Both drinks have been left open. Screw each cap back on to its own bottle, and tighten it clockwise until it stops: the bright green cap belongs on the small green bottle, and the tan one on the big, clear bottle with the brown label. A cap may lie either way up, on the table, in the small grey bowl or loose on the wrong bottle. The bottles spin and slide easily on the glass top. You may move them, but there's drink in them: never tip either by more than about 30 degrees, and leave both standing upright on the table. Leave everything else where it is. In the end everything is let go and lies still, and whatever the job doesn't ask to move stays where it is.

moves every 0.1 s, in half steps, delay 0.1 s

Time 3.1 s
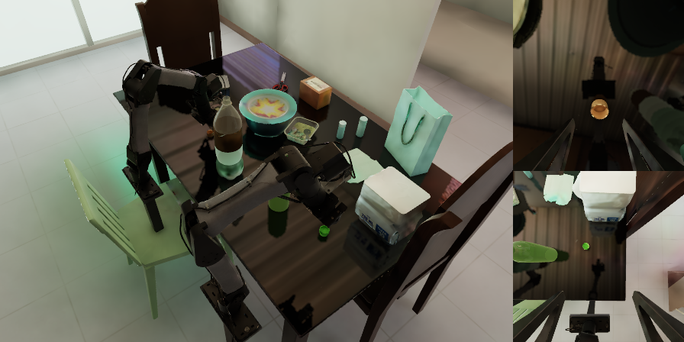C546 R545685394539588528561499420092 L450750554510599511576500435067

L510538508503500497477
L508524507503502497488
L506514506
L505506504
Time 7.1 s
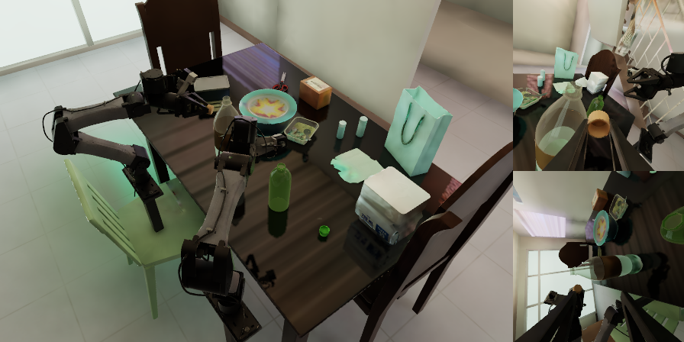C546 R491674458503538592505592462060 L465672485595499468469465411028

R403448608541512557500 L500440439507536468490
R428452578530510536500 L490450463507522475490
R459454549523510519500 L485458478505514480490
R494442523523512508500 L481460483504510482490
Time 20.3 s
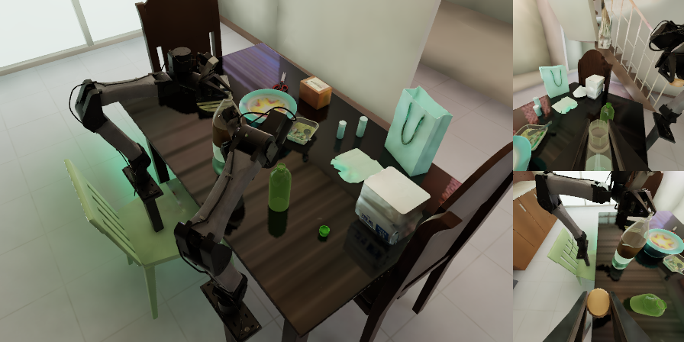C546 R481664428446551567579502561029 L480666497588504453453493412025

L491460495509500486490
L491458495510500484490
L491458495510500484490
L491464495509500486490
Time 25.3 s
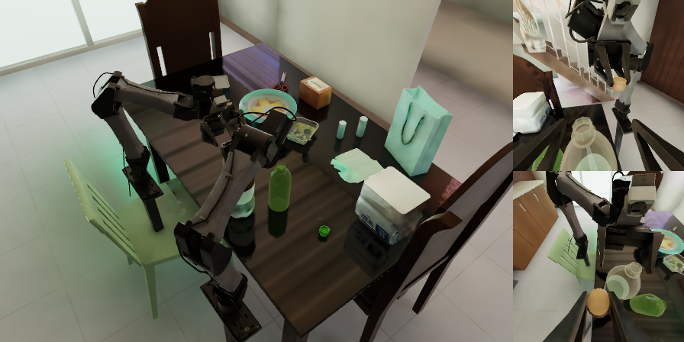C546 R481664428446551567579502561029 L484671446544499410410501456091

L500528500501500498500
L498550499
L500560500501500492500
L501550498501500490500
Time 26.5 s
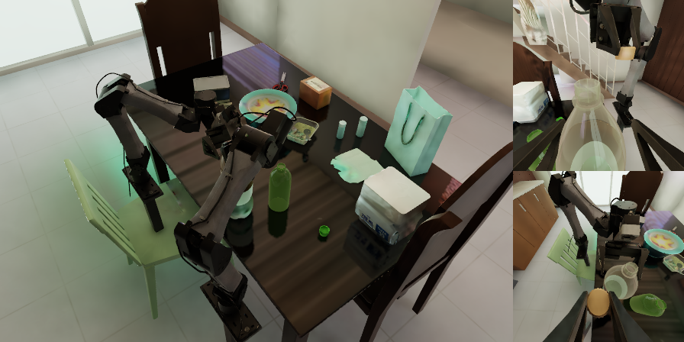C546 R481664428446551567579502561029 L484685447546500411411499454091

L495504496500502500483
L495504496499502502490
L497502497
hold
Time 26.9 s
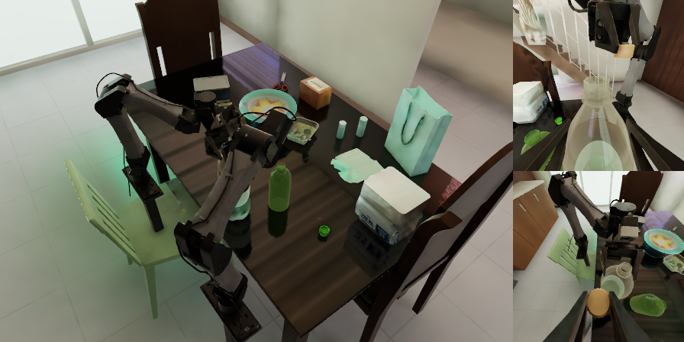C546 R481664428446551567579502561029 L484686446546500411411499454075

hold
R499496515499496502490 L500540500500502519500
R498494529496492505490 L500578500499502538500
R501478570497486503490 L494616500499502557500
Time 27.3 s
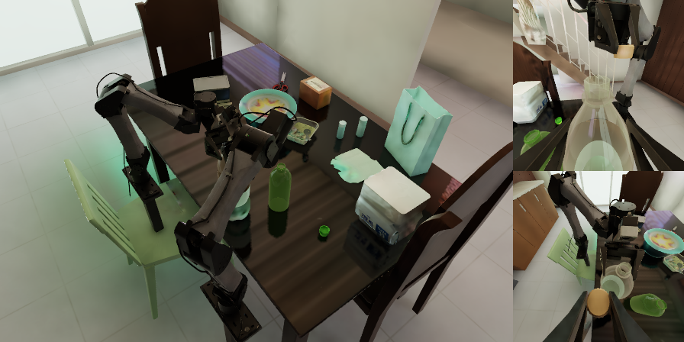C546 R482664430446552566579504561029 L484686446546500411411499454075

R497458599503480499490 L487648500499502574500
R491470597507480498490 L487648500500502572491
R489496579505484498490 L487640500501502570491
R487514536502492501490 L485634501499502568492
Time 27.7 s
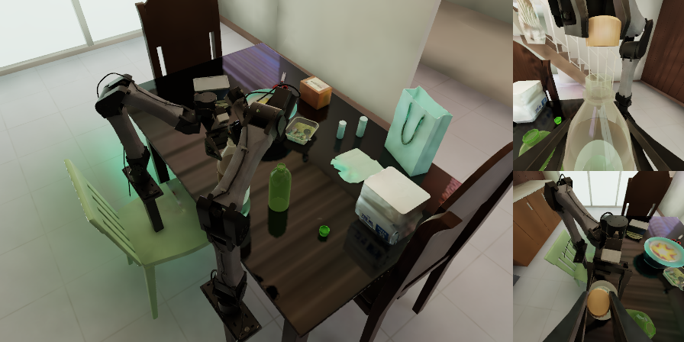C546 R483663447439551561572504569029 L484686446546500411411499454075

R486510514503494499490 L485634501499502568490
R489502500 L485634501499502568490
R489496496 L485634501499502568490
R487490493 L485634501499502568490
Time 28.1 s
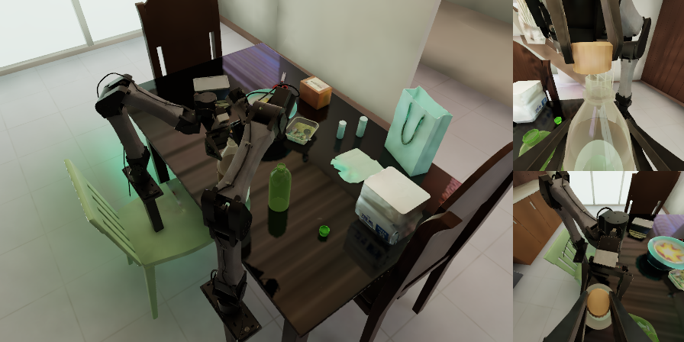C546 R483665449438551560571504570029 L484686446546500411411499454074

R487490493 L485634501499502568490
R487490493 L485634501499502568490
R487490493 L485634501499502568490
R490490492 L485634501499502568490
R492490493 L485634501499502568490
R494490492 L485634501499502568490
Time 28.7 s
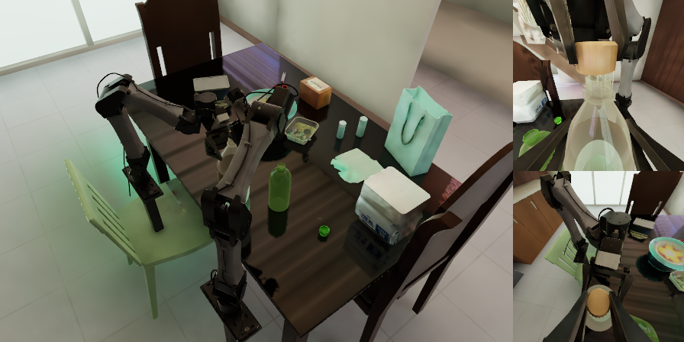C546 R482665450438551559571504571029 L484686446546500411411499454074

R496492494 L485634501499502568490
R499496497 L485634501499502568490
L485634501499502568490
L485634501499502568490
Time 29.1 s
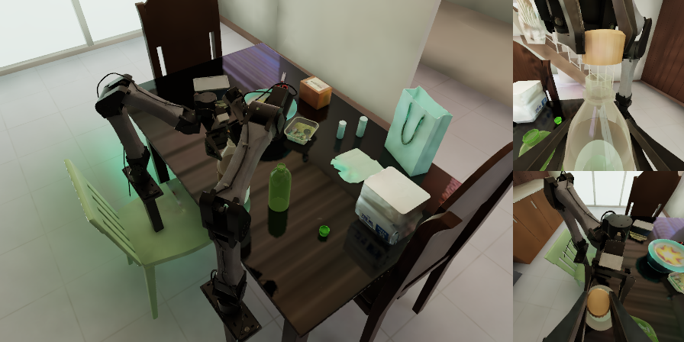C546 R482664448438551560570502571029 L484686446546500411411499454074

L485634501499502568490
R504506501 L485634501499502568490
R506510500 L485634501499502568490
R506514500 L485634501499502568490
R505516498 L485634501499502568490
R503510497 L485634501499502568490
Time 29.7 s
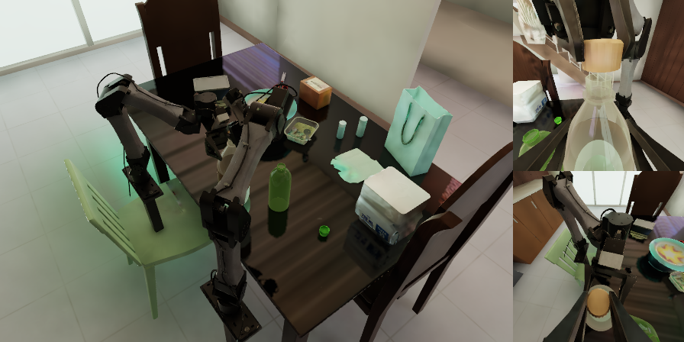C546 R482665449438551559570504571029 L484686446546500411411499454074

R503502497 L485634501499502568490
L485634501499502568490
R503500499 L485634501499502568490
R503506499 L485634501499502568490
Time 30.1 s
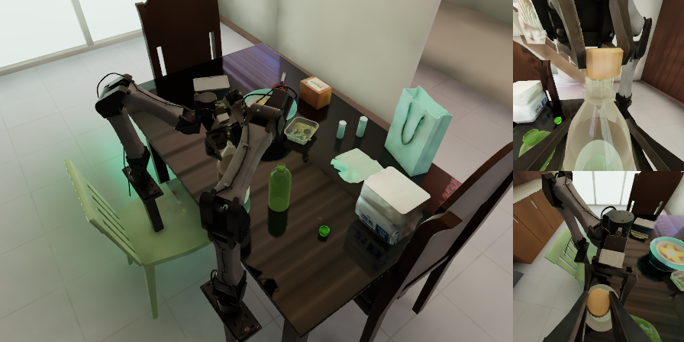C546 R482666449438551559570504571029 L484686446546500411411499454074

R503510499 L485634501499502568490
R506520496495504496490 L485634501499502568490
R510528495489506496490 L485634501499502568490
R512532496486506497490 L485634501499502568490
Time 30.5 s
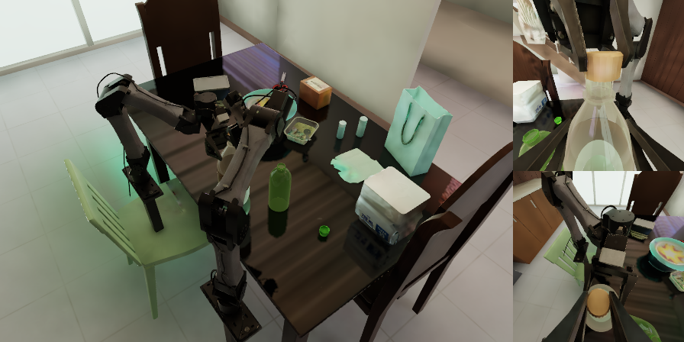C546 R482667448438551560571502571029 L484686446546500411411499454074

R510532495484504498490 L485634501499502568490
R508528496485504501490 L485634501499502568490
R506524496487502502490 L485634501499502568490
R505526498489502502490 L485634501499502568490
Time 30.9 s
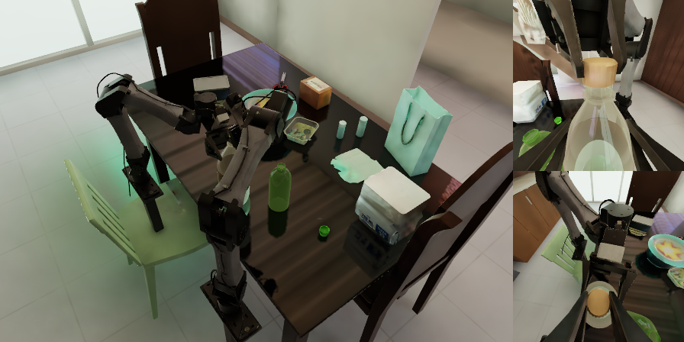C546 R483668448440554560572502570029 L484686446546500411411499454074

R505528498489502502490 L485634501499502568490
R505532498489502502490 L485634501499502568490
R505528498491502501490 L485634501499502568490
R505526498494502500490 L485634501499502568490
R504528495491502501490 L485634501499502568490
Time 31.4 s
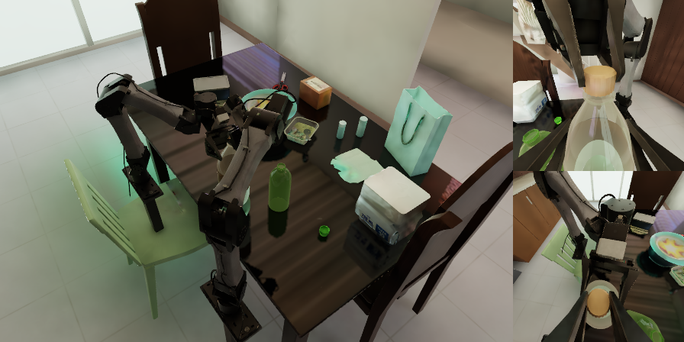C546 R483670448440554559572503570029 L484686446546500411411499454074

R504528495489502502490 L485634501499502568490
R504528495487502502490 L485634501499502568490
R504528495486502504490 L485634501499502568490
R506528496486502504490 L485634501499502568490
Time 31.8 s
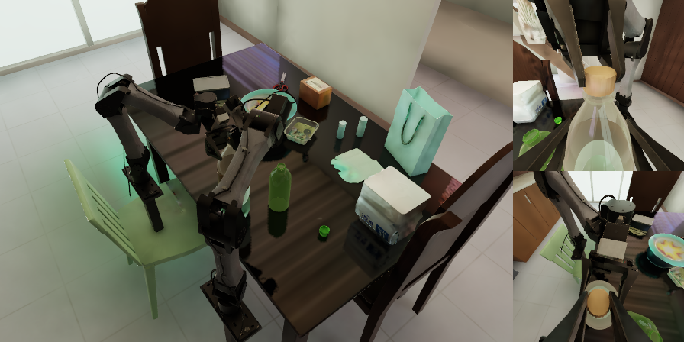C546 R483670448440553560572501570029 L484686446546500411411499454074

R506528496486502504490 L485634501499502568490
R504528495486502504490 L485634501499502568490
R504528495486502504490 L485634501499502568490
R505526498489502502490 L485634501499502568490
R505526498489502502490 L485634501499502568490
R509530505487512502490 L485634501499502568490
R515534512487522502490 L485634501499502568490
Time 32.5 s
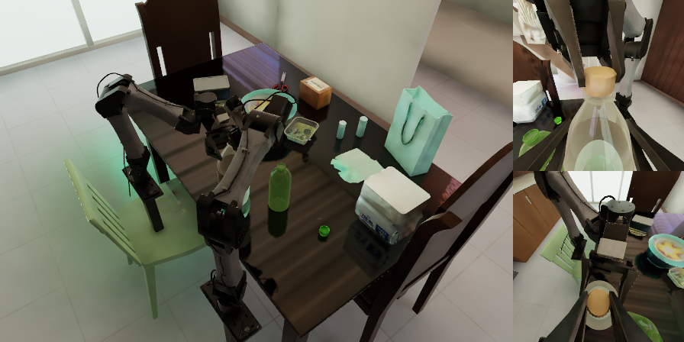C546 R483670448441553561572501570029 L484686446546500411411499454074

R519536511484546503490 L485634501499502568490
R524536511482566504490 L485634501499502568490
R525542507478580501490 L485634501499502568490
R527546501475588504490 L485634501499502568490
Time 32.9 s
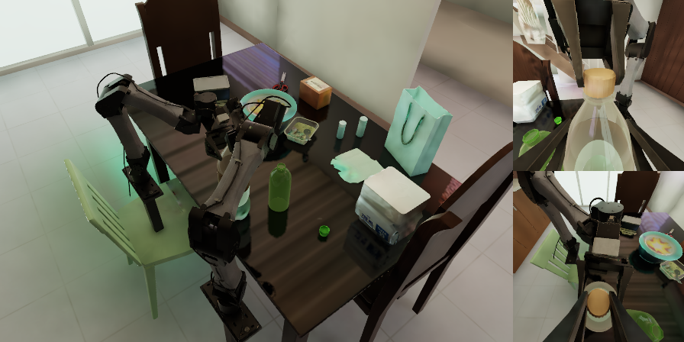C546 R483671448451551571582500557029 L484686446546500411411499454074

R529550497475590504490 L485634501499502568490
R531554492473590503490 L485634501499502568490
R529554489473588503490 L485634501499502568490
R531556485474586501490 L487634502499500568490
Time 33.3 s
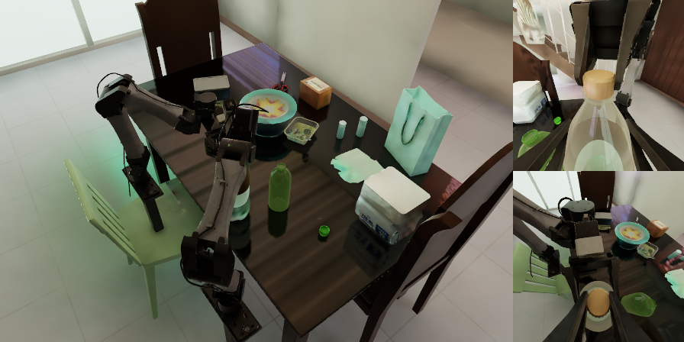C546 R483671448481552583597498523029 L484686446545500411411499455074

R531556483477584500490 L487634502499500568490
R530554481479584499490 L489634502499500568490
R528550480482584498490 L489634502501500570490
R528546480482584496490 L492634506501498570490
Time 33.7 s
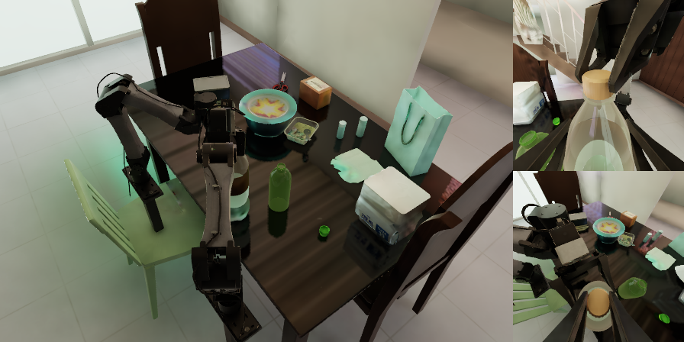C546 R483671448515552584599499484029 L483686445543500410410499457074

R527542482482584496490 L494634506501496570490
R524534479484582497490 L494634506501496570490
R519530481486576497490 L494634506501496570490
R514528486488570498490 L494634506501496570490
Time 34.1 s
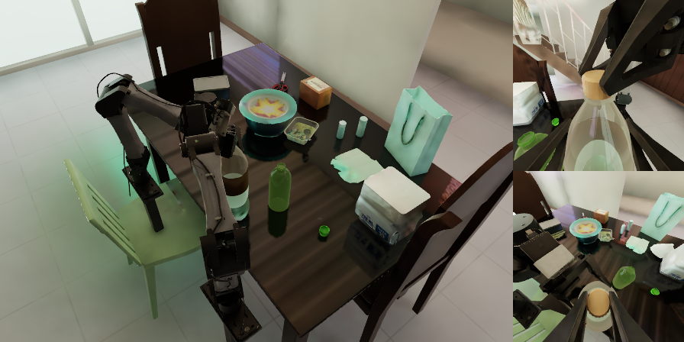C546 R483671448540552575589498454029 L482686445543500410410499457074

R500500500500500500490 L495634507501494570490
R500500500500500500490 L495634507501494570490
R496502501498492499490 L496634505501494570490
R494504504 L495634507501496570490
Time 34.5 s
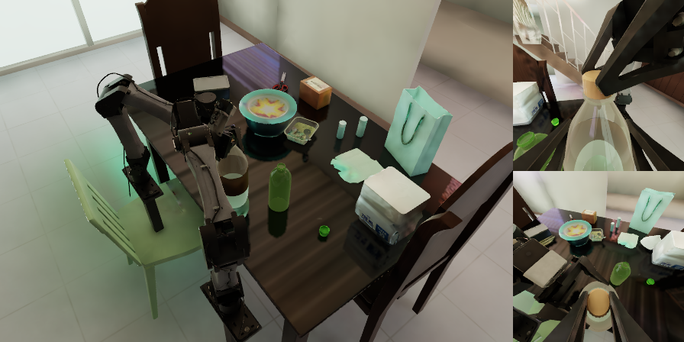C546 R484671447548552571583500444029 L483686445543500410410499457074

R496504505494500498490 L495634509501496568490
R496504505494500498490 L495634509501496568490
R504504499495512496490 L495634509501496568490
R512504496497522497490 L495634509501496568490
R511504498499526497490 L495634509501496568490
R511502500499526496490 L493634508501496568490
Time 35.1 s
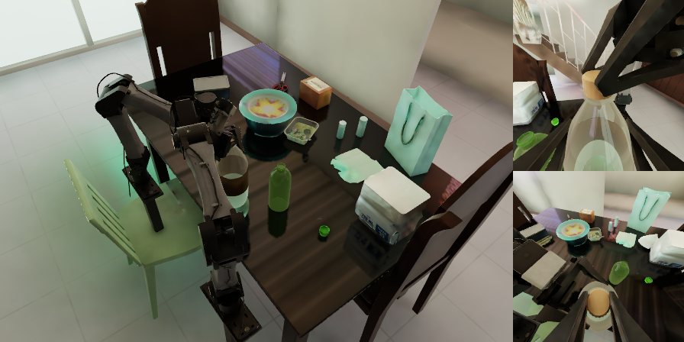C546 R484671447551553568580499440029 L483686445543500410410499457074

R511502500499520496490 L493634508501496568490
R509502499499516496490 L493634508501496568490
R509502499499512496490 L493634508501496568490
R509502499499510496490 L493634508501496568490
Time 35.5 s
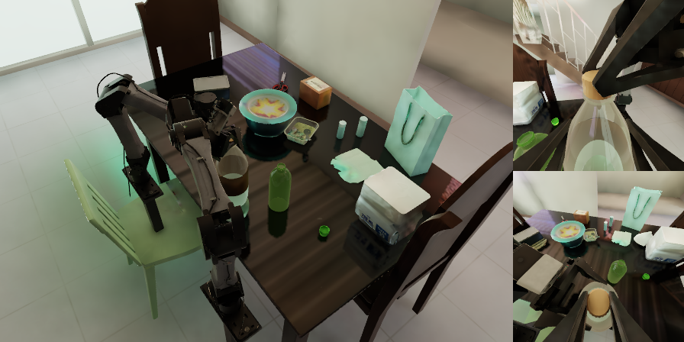C546 R484671447555552565576500435029 L483686445543500410410499457074

R508502501499508496490 L493634508501496568490
R508502501499506496490 L493634508501496568490
R508502501499506497490 L493634508501496568490
R506502500 L493634508501496568490
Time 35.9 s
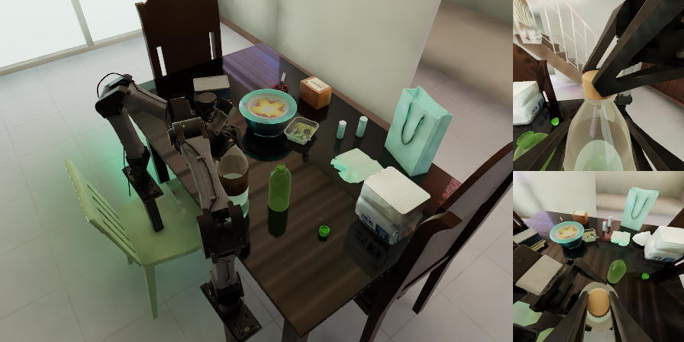C546 R484671447556552564575500434029 L483686445543500410410498457074

R504502499 L493634508501496568490
R504502501 L493634508501496568490
L493634508501496568490
L493634508501496568490
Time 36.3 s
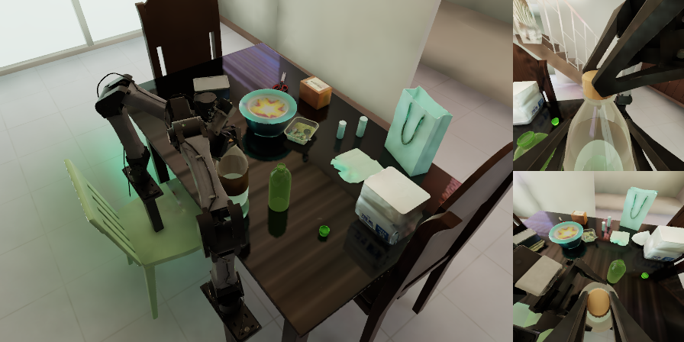C546 R484671447557552563574500433029 L483686445543500410410498457074

R508502496499512497490 L493634508501496568490
R511504493497522497490 L493634508501496568490
R510504497497524497490 L493634508501496568490
R508504501499524497490 L493634508501496568490
R513504500501518496490 L495634507501494568490
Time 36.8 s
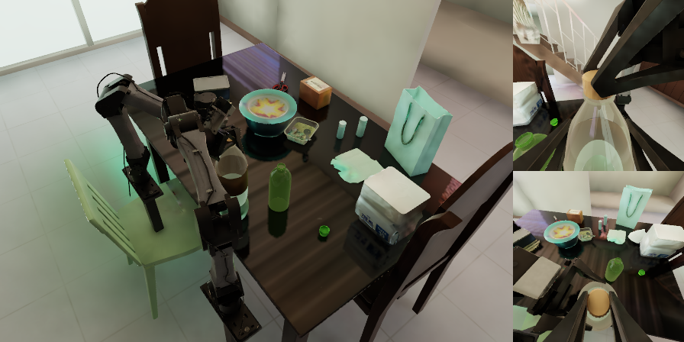C546 R483671447561554559571498429029 L482686445542500409409499458074

R515504501503514497490 L497634508501494568490
R516504502503512497490 L499634508501492570490
R514502503505512498490 L499634508501492570490
R514502503505512498490 L499634508501492570490
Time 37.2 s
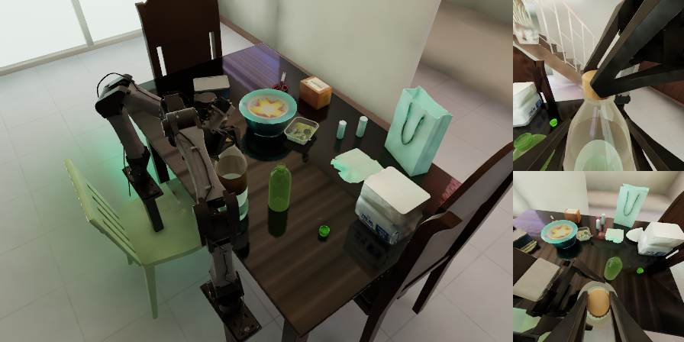C546 R483671447562554557569497428029 L482686445541500409409499459074

R516502503505512498490 L499634508501492570490
R516502503505510498490 L499634508501492568490
R516502503505510498490 L499634508501492570490
R509504505501506496490 L504596508502492549514
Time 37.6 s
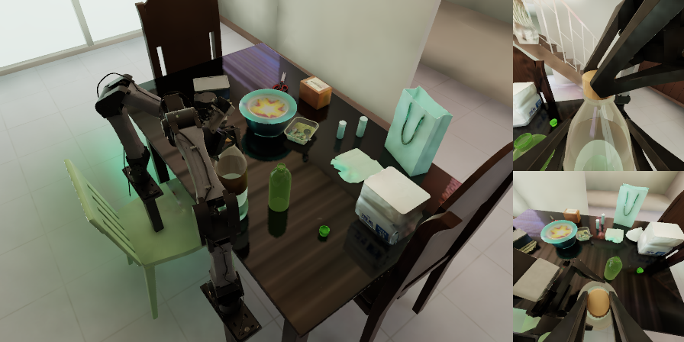C546 R483671447562554557569497427029 L482686445541500409409499459074

R502506505497500497490 L510556508502492530500
R501504504494498498490 L510518508500492513496
R494504504492492497490 L510468508500492487486
R494504504492492497532 L510468508500492487488
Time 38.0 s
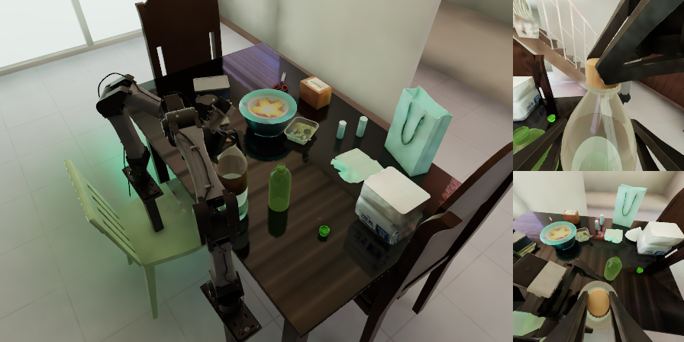C546 R483671447563554556567498426029 L482689445542502409409495458086

R496504505494492498532 L510470508502492488488
R497502503494494498522 L508470507501492490489
R498498499497494501500 L508470507501492490490
R498496499497494501500 L508470507500492489490
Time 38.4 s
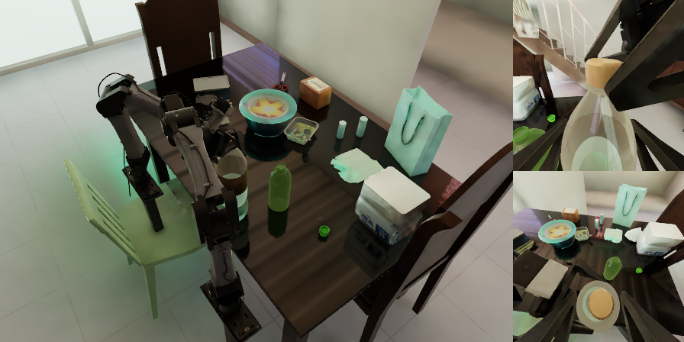C546 R483672448563554555568495427059 L482689445542502409409495458085

R498496499497494501500 L508470507501492490490
R498496499 L508470507501494490514
R500494500 L508472507501494490508
R501494498 L506472506500494489506
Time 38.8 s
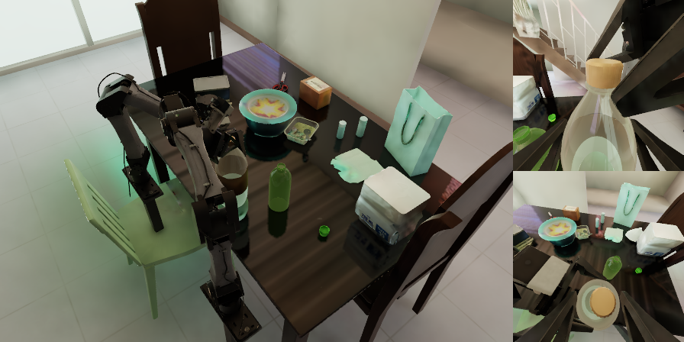C546 R483673448562555555569493428059 L483689445543502410410495457088

R503492499 L502482505501496492500
R503492497 L501492504500498494500
R503492497 L501496503
R502488494
